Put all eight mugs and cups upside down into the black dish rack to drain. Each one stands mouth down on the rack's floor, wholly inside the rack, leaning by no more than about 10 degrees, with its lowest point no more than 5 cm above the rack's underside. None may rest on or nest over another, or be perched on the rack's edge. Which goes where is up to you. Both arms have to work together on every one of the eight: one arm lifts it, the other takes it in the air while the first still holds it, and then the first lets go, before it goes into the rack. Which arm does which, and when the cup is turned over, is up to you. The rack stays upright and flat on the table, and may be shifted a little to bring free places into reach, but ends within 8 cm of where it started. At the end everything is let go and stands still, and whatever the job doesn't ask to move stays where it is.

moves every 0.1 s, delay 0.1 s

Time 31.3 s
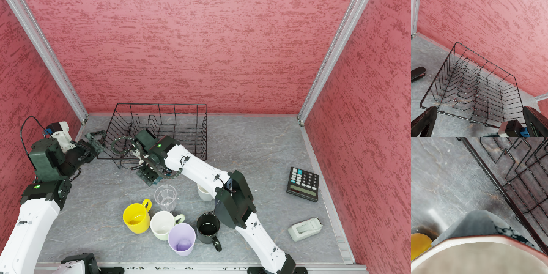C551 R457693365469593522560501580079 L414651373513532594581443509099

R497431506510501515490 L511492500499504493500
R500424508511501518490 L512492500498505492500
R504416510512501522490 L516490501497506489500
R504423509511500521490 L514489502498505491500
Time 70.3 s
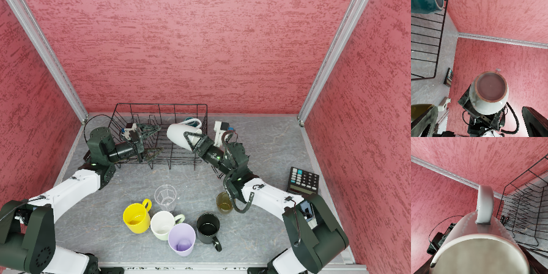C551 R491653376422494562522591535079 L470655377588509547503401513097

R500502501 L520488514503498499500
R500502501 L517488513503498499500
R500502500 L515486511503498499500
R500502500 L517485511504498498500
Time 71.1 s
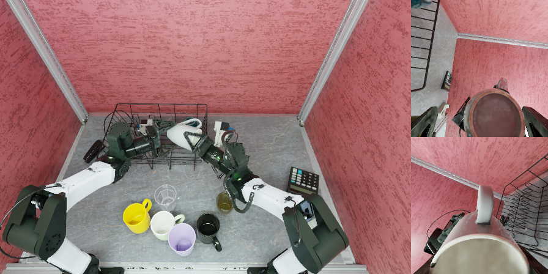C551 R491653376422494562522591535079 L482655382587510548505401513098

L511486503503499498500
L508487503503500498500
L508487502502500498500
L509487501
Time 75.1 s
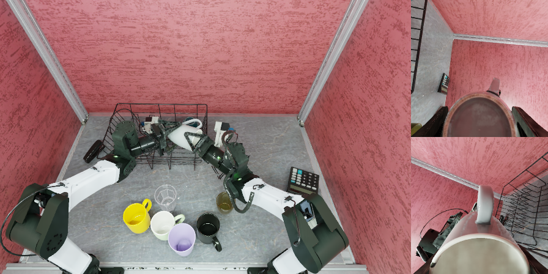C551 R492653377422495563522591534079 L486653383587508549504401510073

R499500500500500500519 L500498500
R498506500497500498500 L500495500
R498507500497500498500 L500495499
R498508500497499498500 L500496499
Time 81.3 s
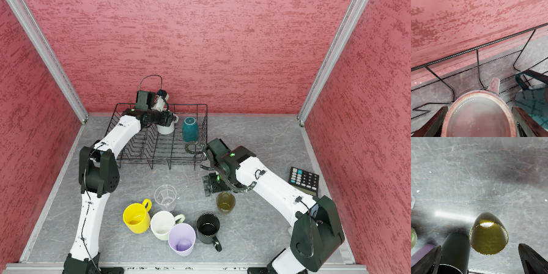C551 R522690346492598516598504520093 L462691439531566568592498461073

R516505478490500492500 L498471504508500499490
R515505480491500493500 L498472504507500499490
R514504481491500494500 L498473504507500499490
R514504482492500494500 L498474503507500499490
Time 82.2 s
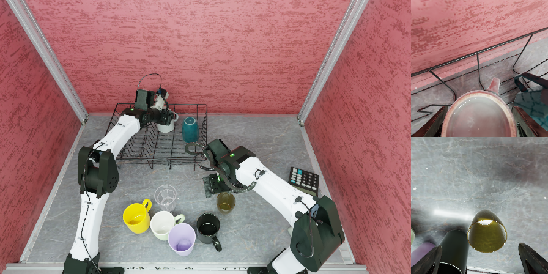C551 R523690345494599514598503520093 L462689440531565570592499460073

R513504482492500494500 L498478503506500499490
R513504483492500494500 L498477503506500499490
R514504485492500494500 L498477503506500499490
R514504486492500494500 L498478503506500499490
R514504487492500494500 L498478503506500499490
R513504487492500494500 L498478503506500499490
R513503487492500494500 L498478503506500499490
R513502486492500495500 L498478503506500500490
R514502485492500495500 L498479502505500500490
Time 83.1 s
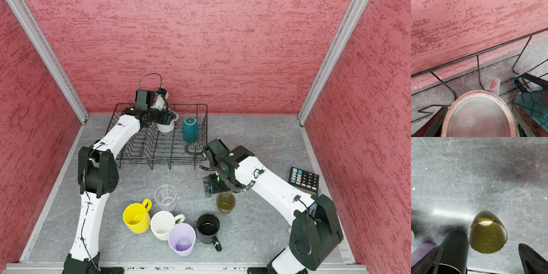C551 R522690345494599514598503520093 L462688440531564570592499460073

R514502485492500494500 L499484502504500500490
R513502484492499494500 L498491502
R513502484492499495500 L499494502
R514502485492500495500 L499494502
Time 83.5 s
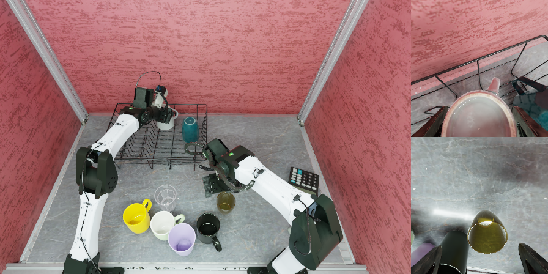C551 R522690345494599513598503521093 L462685440531562572592500460073

R514502485492500495500 L499494502
R513503484492500495500 L499494502
R513503484492500495500 L499494502
R513503484492500495500 L499494502
R513502484492500495500 L499494502
R513502484492500495500 L499494501
R512502486493500495500 L500494501
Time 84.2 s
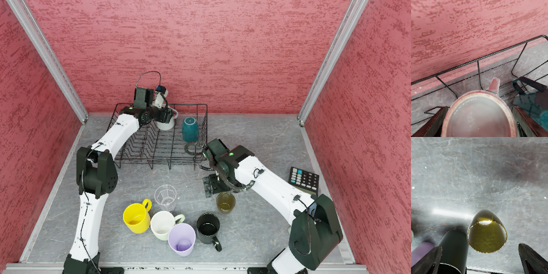C551 R523690345495599513598502521093 L462685440531562572592500460073

R511502487493500495500 L500495501
R511502487494500496500 L500495500
R511502488494500496500 L500495500
R510502488494500496500 L500496500
R510502488494500496500 L500496500
R510502488494500496500 L500496500
R510502488494500496500 L500496500
R510502488494500496500 L500496500
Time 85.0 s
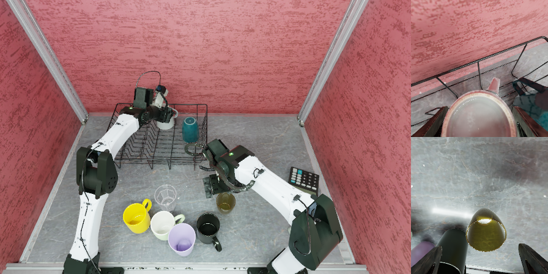C551 R523690344495599512598502521093 L462684440531562572592501460073

R510502489495500496500 L500496500
R508501491496500497500 L500496500
R505501494497500498500 L500496500
R503500496 L500496500
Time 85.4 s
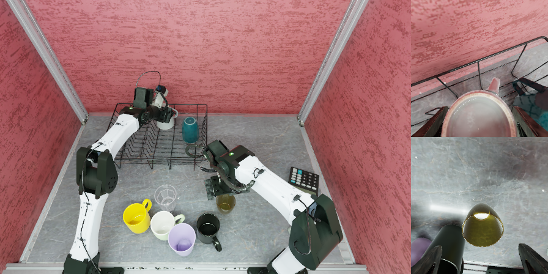C551 R525691342498600509598500521093 L462684440531562572592501460073

R503500497 L500496500
R502500498 L500496500
R502507498 L500502501502500499490
R502513498 L500509502503500498490
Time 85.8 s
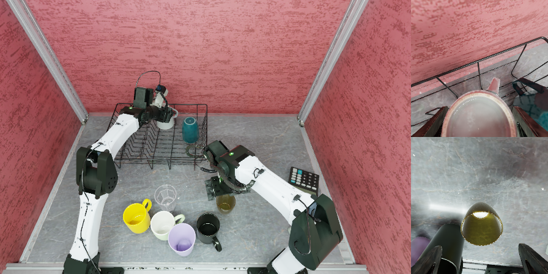C551 R525691342498600508598500521093 L462684441531561573592501460073

R502524498 L501519502503500498490
R502531498 L501526502
R501528499 L502526502501500499490
R499524501 L502523502
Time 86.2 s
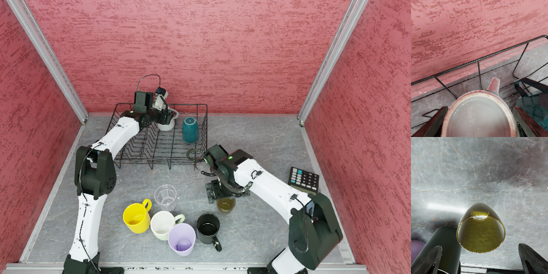C551 R526696341500600506598499521093 L462687441532559574592501460073

R499520502 L502521502
R500519501 L500521501
R500518500 L500521500
R500516500 L500522499
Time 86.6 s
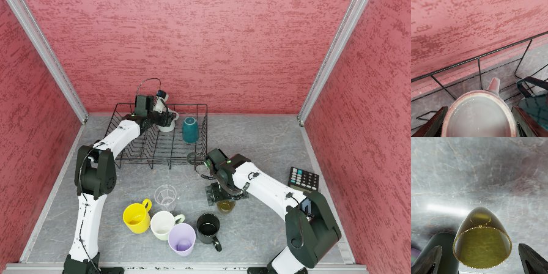C551 R526701341499600507598499521093 L462690441532557576592502460073

R501515499 L500521499
R501515498 L500521500
R502516498 L500523499
R502513498 L500523499
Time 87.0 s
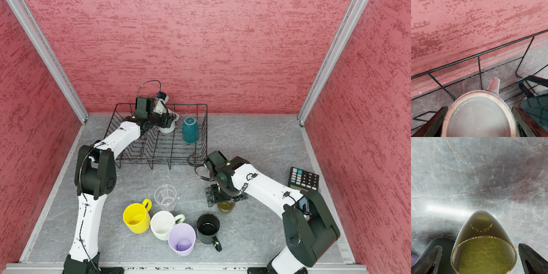C551 R525704342499600508598500521093 L462692441532556576592502460073

R502510498 L500523498497500500490
R502508497 L500521498497500500490
R502507497 L500520498497500500490
R502506497 L500520498497500500490
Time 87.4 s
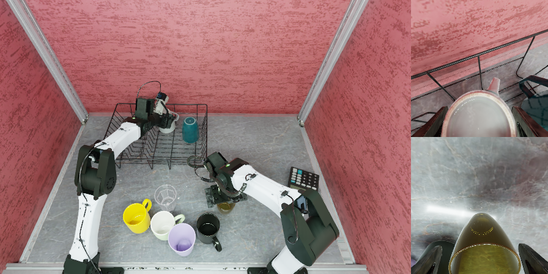C551 R525706342499600508598500521093 L462692441532556577592502460073

R502504498 L500520498496500500490
R502504497 L500520498496500500490
R502504497 L500520498496500500490
R502504497 L500520498496500500490
R502504497 L500520498496500500490
R502504497 L500520498496500500490
R502504497 L501520498496500500490
R502504497 L501520498496500500490
R502503497 L500519498497500500490
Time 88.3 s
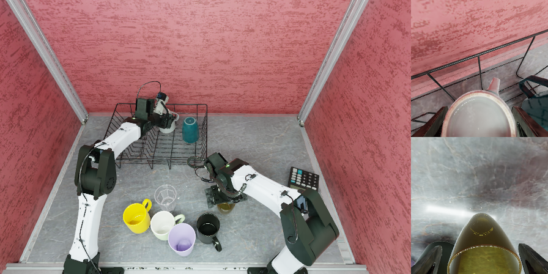C551 R525707342499600508598500521093 L462692441532555577592502460073

R501502498 L500519498497500500490
L500519498496500500490
L500516498497500500490
L500515499
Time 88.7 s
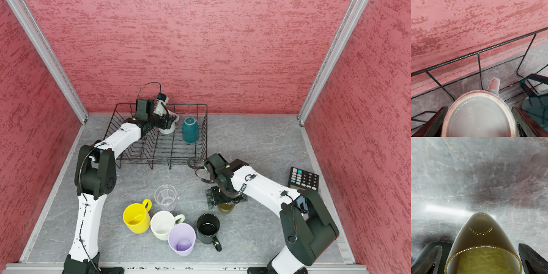C551 R526707341499600507598499521093 L462693441532556576592502460073

L501515499
L501515499
L500515499
L500515499
L500515499
L500515499
L500515499
L500515499
L501514499
L501512500
L501511500
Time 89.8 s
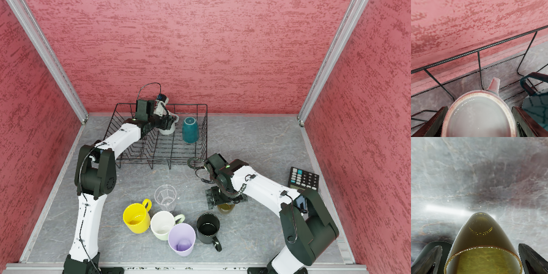C551 R526707341499600507598499521093 L462694441532556576592502460073

L500510500
L500508500
L500507500
L500507500
L500507500
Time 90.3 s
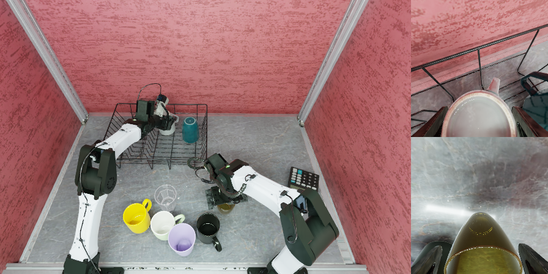C551 R526707341499600507598499521093 L462695441532557576592501460073

L500505500
L500502499
hold
hold
R500500500500500500460 L500501499499500500517
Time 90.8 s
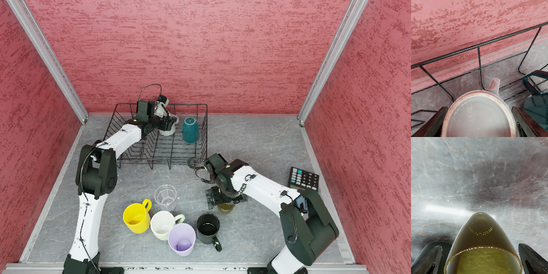C551 R526707341499600507598499521093 L462697441532557576592501460073

R500500500500500500460 L500502499499500500517
R500500500500500500460 L501501499499500500516
R500500500500500500460 L500505497
R500500500500500500460 L499508495496500501500
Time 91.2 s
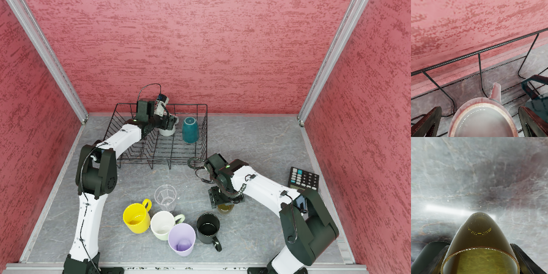C551 R526707341499600507598499521071 L462695442532554577592502460089

R500500500500500500460 L498509495495500501500
R500489500 L498498495495500501500
R500477500 L499487494495500501500
R497463503500500503490 L499470494495500499500
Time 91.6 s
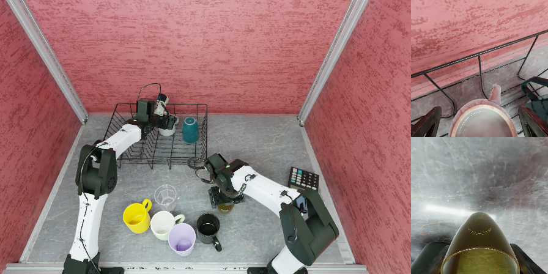C551 R526707341499600507598499521071 L462694443533554578592501460089

R493451507502500506490 L499458493494500497500
R488452512503500513490 L495455485493501492500
R485456513503500517490 L492456478491502487500
R482463515503500521490 L483466466489502484500
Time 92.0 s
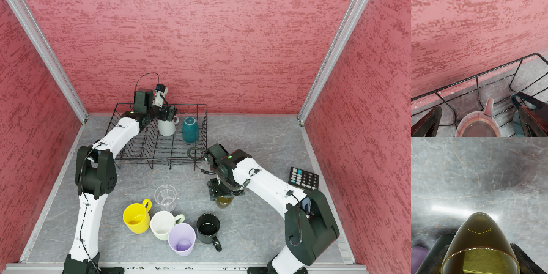C551 R524697344494600507598505519071 L464681444537550578591497459089

R477465518504499524490 L477469459490502482500
R477469516505499522490 L478475460491501484500
R474468519506498523490 L482474461494502483500
R472467521508498524490 L484474461496503483500
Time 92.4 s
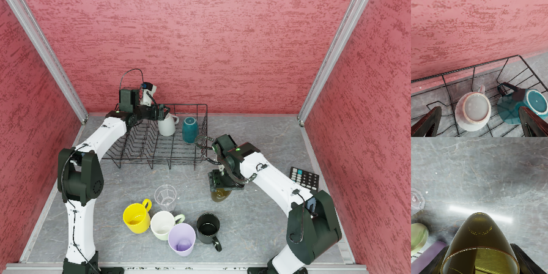C551 R521693348477597506596521516071 L457673434545549575589479460089

R472466522508498524490 L484478459496504483500
R471466524509499524490 L481474459497503483506
R470464525509499525490 L481470459498503482506
R471465525509499525490 L483472460498503483500
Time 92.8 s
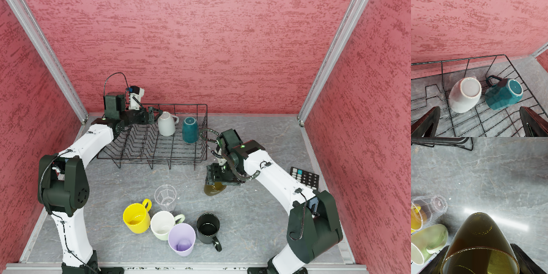C551 R515689353460591508591538516071 L452669423554543572584463460093

R471464526509500525490 L483472459498504482500
R470465526508500526490 L483474458497504482500
R471466525508499525490 L483477459496504483500
R471466526507499526490 L485477457496504482500
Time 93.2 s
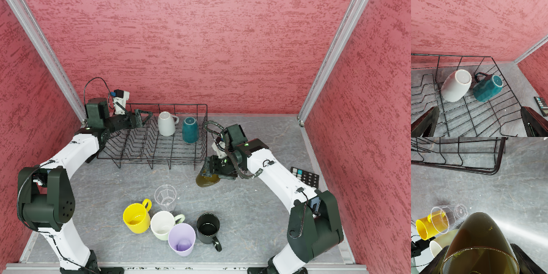C551 R509684358443581512582555516071 L445662413561533572575449459095

R470467526507499526490 L487478455496504481500
R473469523507499524490 L490482458496504483500
R471465522507497526490 L498483458496503481505
R471461522507496528490 L505485456496503479505
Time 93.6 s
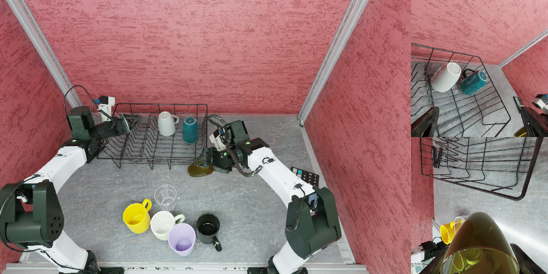C551 R503679365429568516570570516071 L440657401567523570565435459096

R471456520507493530490 L516491453495502477500
R472452517507491530490 L522491456496501476500
R478457511507491524490 L519489469497500481500
R478453509508490524490 L522489472498499481500
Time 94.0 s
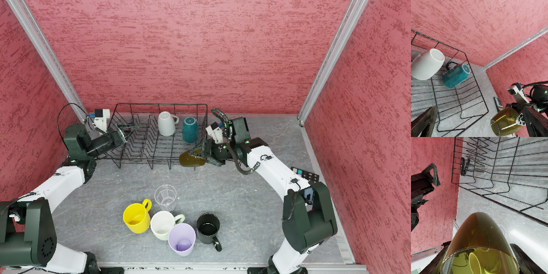C551 R496672370414549515552584519071 L444657388572511569549421462099

R478448508509488525490 L522489471498497480500
R481451508509490522490 L517494475497497484500
R482447508510489523490 L517493474497496483500
R482442508511489524490 L515491476497495482500
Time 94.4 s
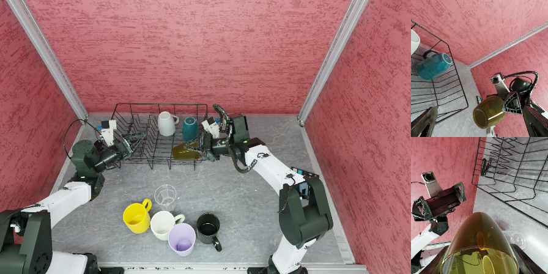C551 R491666372406533509534591522071 L453656378574499567533414462099

R484445507512489522490 L512496478497494483500
R486451506512490520490 L512496480497495484500
R488456503512491517490 L508495485497494486500
R490461502511492515490 L507496485497494487500
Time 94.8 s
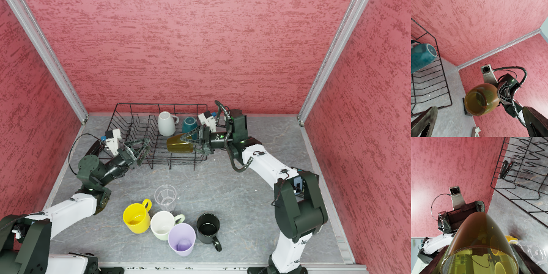C551 R487659375401516504517595525071 L459655371573489568520409464099

R492465501511493513490 L505497487497494489500
R494469500510494511490 L501499492497494492500
R495475499509495509490 L499501495497495493500
R496480498509496507490 L499502496497495494500
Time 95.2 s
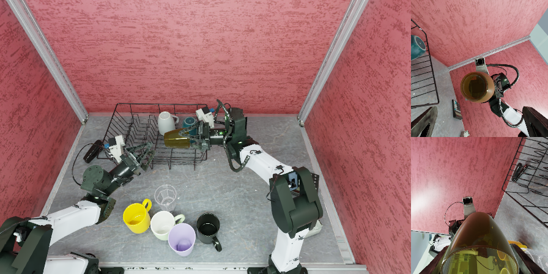C551 R485654377400507500507596528071 L463654366570482569511407464099

R497484498508497506490 L500504495496496495500
R497487499508497505490 L502505495496496496500
R498490499507498505490 L501506495495496496500
R498493499506498505490 L501506495496496496500
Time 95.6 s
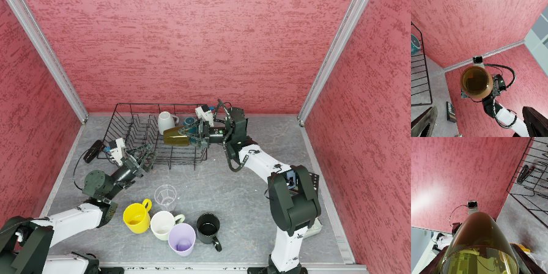C551 R484652377400503499502595531071 L464653364569478569506407464099

R498493498506498504490 L499506497496497498500
R498491498506498503490 L497506499496497499500
R498490497506498503490 L496506501496497500500
R499490497505498503490 L497507501496497501500
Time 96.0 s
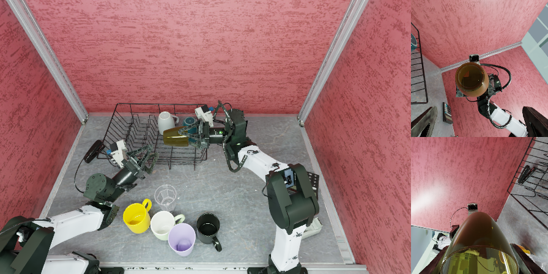C551 R484653378400501499501595531071 L465652363567476570503406465099

R499490497505499503490 L497508501496497501500
R499491498505499502490 L498508501496498501500
R499492498505499502490 L498509501496498501500
R499492498505499502490 L498509500496498501500
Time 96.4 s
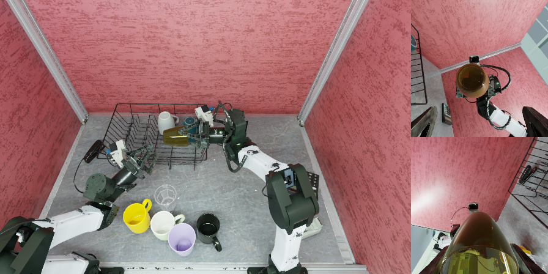C551 R484653377400501498500595531071 L465652363567475570503407465099

R499492498505499502490 L498510501496498502500
R499492498505499502490 L498510501496498502500
R498492498505499502490 L498510501495498502500
R498492498505499502490 L499510501495498502500
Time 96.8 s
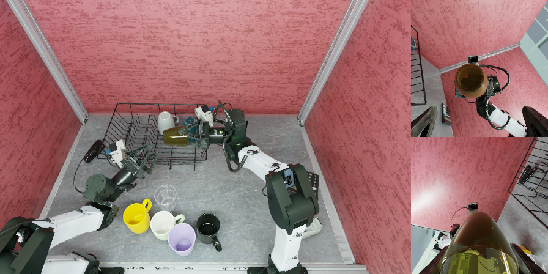C551 R484653377400501498500595532071 L465652363567475570502407464099

R499492498505499502490 L499510501495498502500
R499493498504499502490 L499511501495498502500
R499493498504499502490 L498511501495498502500
R499494498504499501490 L498511501495498502500
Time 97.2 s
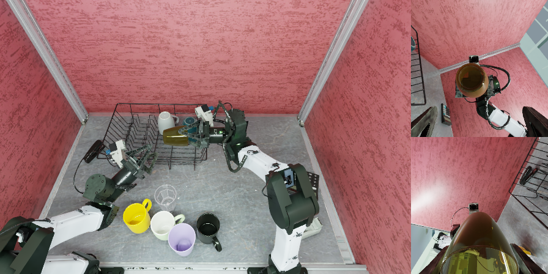C551 R484652377400500498499594533071 L465652363567475570502407464099

R499495498503499501490 L499511501495498502500
R499495498503499501490 L498511501495498502500
R499495498503499501490 L498511501495498502500
R499495499503499501490 L498511501495498502500
R499495499503499501490 L498511501495498502500
R499495499503499501490 L499511501495498502500
R499495499503500501490 L499510502495498502500
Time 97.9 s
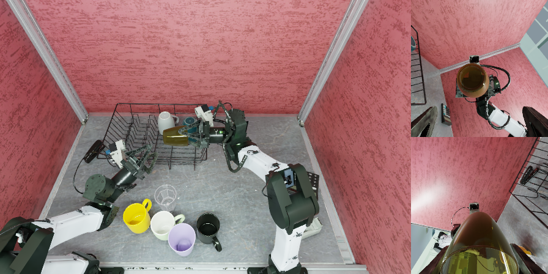C551 R484652377400500498499594533071 L465652362566475570502407464099

R499495499503500501490 L500509502496499502500
R499495499503500501490 L500509502497499502500
R498495499503500501490 L500508502497499502500
R499495499503500501490 L500508502497499502500
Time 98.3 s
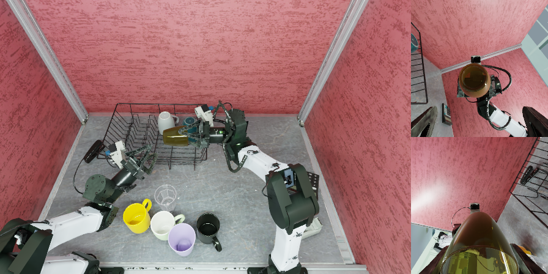C551 R484652377400500498499594533071 L464652363566476571503406466099

R499497500 L504506507496499501500
R500498500501500500490 L508503513495499501500
L515500522495499501500
L520496532495499501500
L522497534495499501500
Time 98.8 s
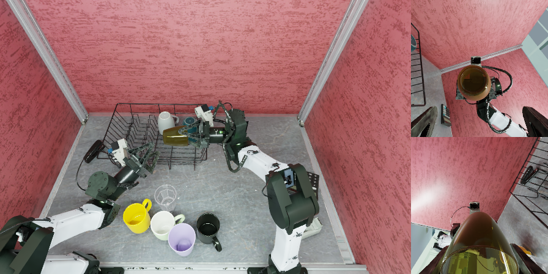C551 R484652377400500498499594533071 L467651365566476571502406466099

L520500531495499501500
L516502526496499502500
L511505519496499502500
L510505515496499502500
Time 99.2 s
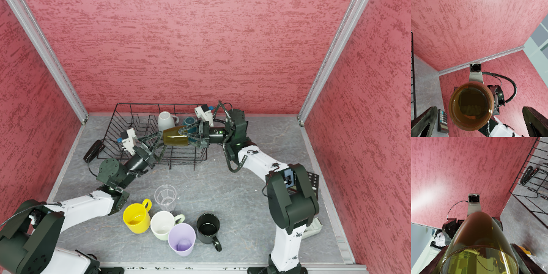C551 R484652377400500498499594533071 L473649373566477571502405467099

L511505513497499502500
R500498500 L512505513497499502500
R500497500 L512505513497499502500
R500498500 L510505512497498502500
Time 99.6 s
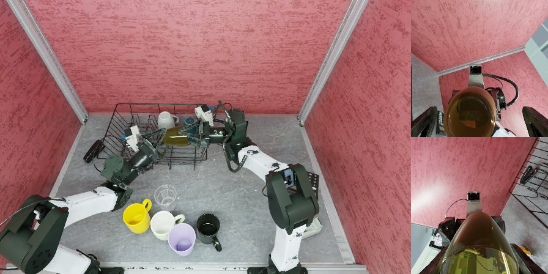C551 R484652377400500498499594533071 L475648376566477571502405468099

R500498500 L510505511497498502500
R500498500 L510506510498499502500
R500498500 L510507509498499502500
R500498500 L507507509498499503500
